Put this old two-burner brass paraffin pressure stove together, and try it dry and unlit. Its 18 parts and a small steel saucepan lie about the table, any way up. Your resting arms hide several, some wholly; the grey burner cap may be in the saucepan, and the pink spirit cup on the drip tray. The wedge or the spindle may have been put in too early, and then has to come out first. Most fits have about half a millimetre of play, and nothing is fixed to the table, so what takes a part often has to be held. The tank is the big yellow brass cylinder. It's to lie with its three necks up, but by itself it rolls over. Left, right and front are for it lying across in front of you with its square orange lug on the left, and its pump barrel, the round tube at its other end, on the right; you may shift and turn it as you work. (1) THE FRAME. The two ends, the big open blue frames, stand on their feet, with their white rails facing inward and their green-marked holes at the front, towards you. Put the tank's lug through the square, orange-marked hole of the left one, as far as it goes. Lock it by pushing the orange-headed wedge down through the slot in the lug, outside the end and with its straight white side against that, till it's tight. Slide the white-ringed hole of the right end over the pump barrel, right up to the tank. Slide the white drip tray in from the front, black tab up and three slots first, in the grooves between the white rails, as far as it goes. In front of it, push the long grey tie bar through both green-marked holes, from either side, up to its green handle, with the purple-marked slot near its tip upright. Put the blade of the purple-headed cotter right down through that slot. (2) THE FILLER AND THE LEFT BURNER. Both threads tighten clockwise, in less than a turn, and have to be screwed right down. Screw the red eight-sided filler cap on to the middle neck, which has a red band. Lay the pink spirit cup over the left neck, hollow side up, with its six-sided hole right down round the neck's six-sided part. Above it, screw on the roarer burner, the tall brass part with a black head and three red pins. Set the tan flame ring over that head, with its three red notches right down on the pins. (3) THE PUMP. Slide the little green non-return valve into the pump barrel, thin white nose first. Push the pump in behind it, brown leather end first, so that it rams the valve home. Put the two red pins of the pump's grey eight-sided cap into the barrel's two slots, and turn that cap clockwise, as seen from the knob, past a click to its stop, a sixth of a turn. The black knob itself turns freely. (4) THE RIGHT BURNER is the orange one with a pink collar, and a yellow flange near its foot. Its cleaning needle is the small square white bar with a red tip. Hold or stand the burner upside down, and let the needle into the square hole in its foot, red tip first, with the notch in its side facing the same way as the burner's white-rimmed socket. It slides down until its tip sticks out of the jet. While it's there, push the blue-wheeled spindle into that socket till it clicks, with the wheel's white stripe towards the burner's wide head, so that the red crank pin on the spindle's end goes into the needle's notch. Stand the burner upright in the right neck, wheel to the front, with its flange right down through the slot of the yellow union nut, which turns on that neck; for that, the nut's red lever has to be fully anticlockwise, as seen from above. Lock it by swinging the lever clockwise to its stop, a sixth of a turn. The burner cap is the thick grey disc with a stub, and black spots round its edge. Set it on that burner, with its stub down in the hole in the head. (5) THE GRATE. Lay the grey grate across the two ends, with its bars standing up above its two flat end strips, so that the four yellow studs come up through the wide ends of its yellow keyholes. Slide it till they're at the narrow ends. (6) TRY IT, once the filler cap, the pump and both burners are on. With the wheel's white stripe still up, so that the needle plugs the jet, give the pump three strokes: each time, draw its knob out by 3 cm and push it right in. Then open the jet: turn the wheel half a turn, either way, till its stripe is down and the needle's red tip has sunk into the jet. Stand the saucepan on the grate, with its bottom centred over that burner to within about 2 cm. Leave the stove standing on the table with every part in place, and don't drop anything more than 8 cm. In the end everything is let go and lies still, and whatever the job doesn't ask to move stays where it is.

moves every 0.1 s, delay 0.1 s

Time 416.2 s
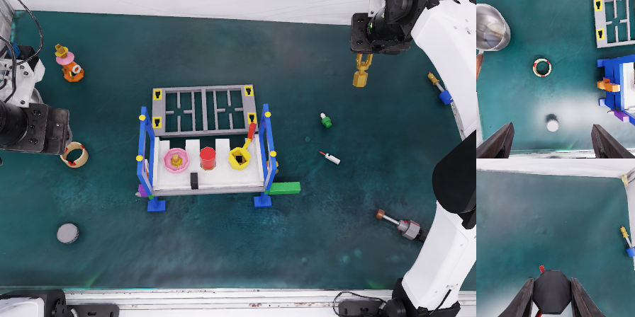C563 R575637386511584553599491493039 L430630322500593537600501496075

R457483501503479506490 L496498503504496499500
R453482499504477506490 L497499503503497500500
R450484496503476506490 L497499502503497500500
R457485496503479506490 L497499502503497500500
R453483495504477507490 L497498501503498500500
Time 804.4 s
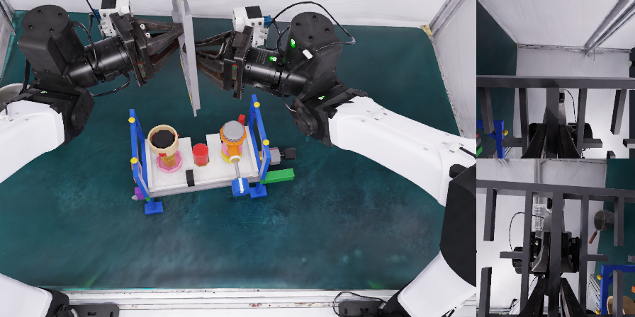C563 R487609350403502526502600499018 L486610361586499551499400500010

R500500500500500500491
R500500500500500500495
hold
hold
hold
R500498500501500501489
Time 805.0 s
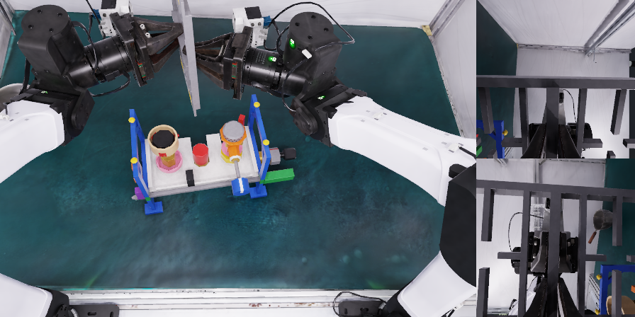C563 R487610350403503526502600499011 L486610361586499551499400501010

R500498500501500501489
R500499500501500501490
hold
hold
hold
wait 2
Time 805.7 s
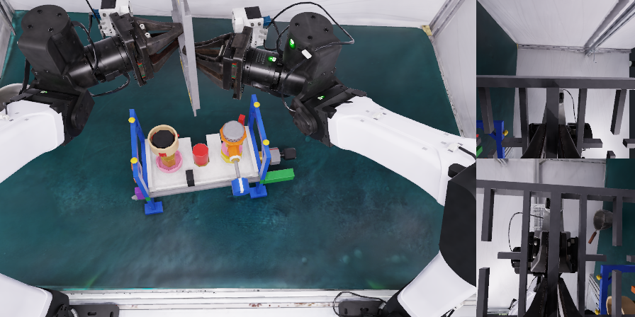C563 R487610350403502525502600499011 L486610361586499551499400500010

hold
hold
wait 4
L501500499500500500514
L501500499500500500511
L501500499500500500509
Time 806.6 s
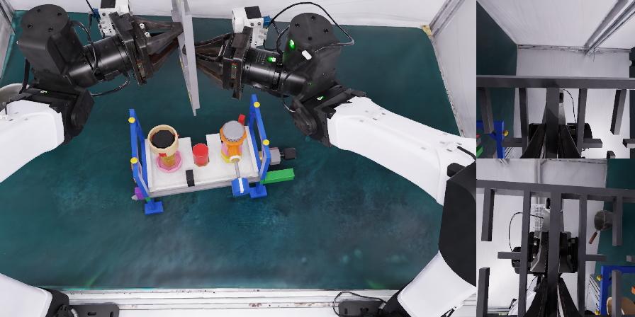C563 R487610351403501526502600500011 L486610362586499551499400500016

hold
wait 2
L491500495
L484500491
L480501487
L484501487
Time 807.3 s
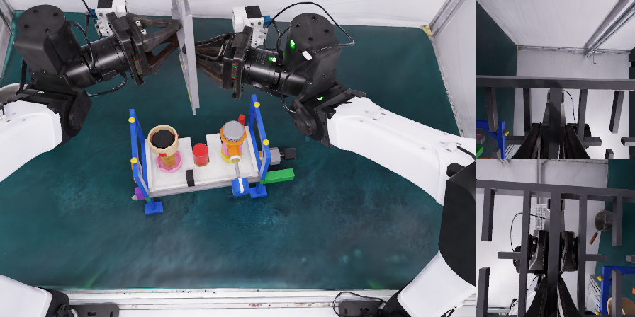C563 R487609351403501526501600500011 L484610361585499553499400500021

L488501486
L491502487
L490504487
L490503488
L491502487
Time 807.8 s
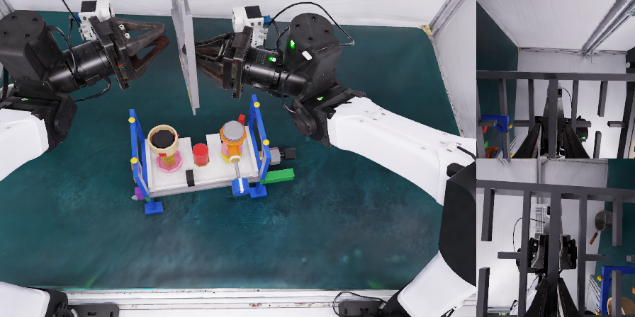C563 R487609351403501526501600500011 L479609359585499553499400499021

L491502488
L491503488
L493503489
L496504490
L498503492
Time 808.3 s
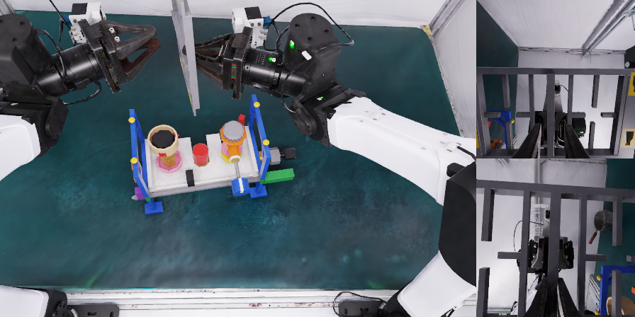C563 R487610351403502526502600500011 L476609357585499553499400499021

L499503493
L498503493
L498503494
L499502495
L500502497
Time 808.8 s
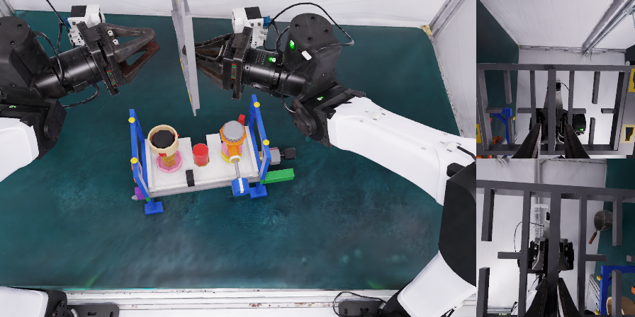C563 R487610351403502526502600500011 L475609356585499552499400499021

L500501498
hold
hold
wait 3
R495485498499503495490 L495503505500496504500
R489472497497506491490 L490505510501492508500
